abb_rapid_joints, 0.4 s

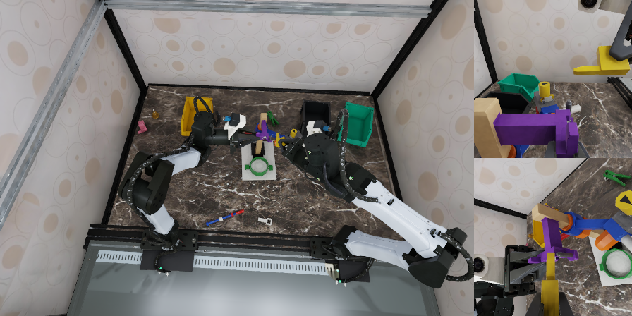R joints 49 61 59 -27 12 68, 259 -69 297, 72 50 -48, -8 -63 -77, 12. L joints -24 95 47 45 63 3, 314 12 245, 7 -100 -2, -100 -7 -1, 14. Camera -156 48 978, 46 3 -89, 5 -100 0
T_ROB_R: MoveAbsJ [48.9,61.1,59.4,-27.4,11.9,67.8], vmax, fine, tool0;
T_ROB_R: g_MoveTo 11.6;
T_ROB_L: MoveAbsJ [-23.8,95.2,46.9,45.4,63.4,3.1], vmax, fine, tool0;
T_ROB_L: g_MoveTo 13.6;

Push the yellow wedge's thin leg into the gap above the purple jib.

T_ROB_R: MoveAbsJ [50.4,72.3,73.3,-40.3,16.5,53.0], vmax, fine, tool0;
T_ROB_R: g_MoveTo 0.0;
T_ROB_L: MoveAbsJ [-23.8,95.8,46.6,44.1,63.4,3.6], vmax, fine, tool0;
T_ROB_L: g_MoveTo 0.0;
